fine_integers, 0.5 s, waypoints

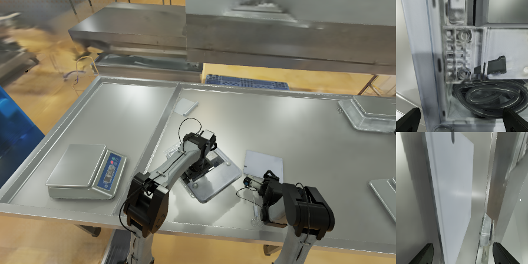R 435 -281 39, 92 -20 -34, 33 -7 94, 67. L 357 78 137, 9 6 -99, 66 -75 2, 92. Camera -41 45 851, 67 4 -74, 9 -100 2
43512,-28099,3894,15725,12710,8916,6655,35715,7758,13731,-29127,-11104,-1686,9220

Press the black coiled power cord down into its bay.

45952,-28591,3594,15870,12777,8794,6602,34829,8214,10896,-28905,-10991,-1269,9220
